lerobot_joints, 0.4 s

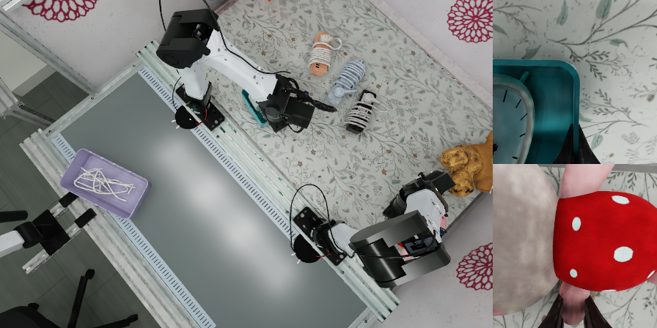R joints -13 87 42 -40 25 75, 223 -423 24, 0 -44 -90, -100 -3 2, 19. L joints -62 91 54 -50 -11 -50, 155 81 39, 21 6 -98, -19 -98 -10, 3. Camera -120 -74 864, 11 13 -99, 74 -67 0
{"right_j1.pos": -12.6, "right_j2.pos": 87.3, "right_j3.pos": 42.1, "right_j4.pos": -39.9, "right_j5.pos": 24.7, "right_j6.pos": 74.5, "right_grip.pos": 20, "left_j1.pos": -61.8, "left_j2.pos": 91.4, "left_j3.pos": 53.8, "left_j4.pos": -49.7, "left_j5.pos": -11.2, "left_j6.pos": -50.2, "left_grip.pos": 3}

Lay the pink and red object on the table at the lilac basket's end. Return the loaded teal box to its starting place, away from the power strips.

{"right_j1.pos": -12.7, "right_j2.pos": 87.4, "right_j3.pos": 41.6, "right_j4.pos": -38.4, "right_j5.pos": 24.0, "right_j6.pos": 73.4, "right_grip.pos": 0, "left_j1.pos": -61.5, "left_j2.pos": 91.3, "left_j3.pos": 53.2, "left_j4.pos": -48.6, "left_j5.pos": -11.2, "left_j6.pos": -49.9, "left_grip.pos": 0}
